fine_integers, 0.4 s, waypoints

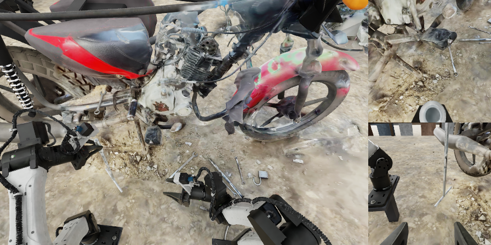R 168 11 326, 11 99 -13, 99 -11 2, 47. L 226 261 469, 67 -50 -56, -67 -73 -15, 15. Camera -111 -57 1040, 64 4 -76, 10 -99 3
16752,1101,32630,-13807,-12614,-12302,4689,22639,26069,46883,23807,-10406,13535,1538

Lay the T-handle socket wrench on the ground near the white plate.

16757,1096,32622,-13808,-12621,-12307,4752,17701,12912,48576,19442,-13648,10742,0
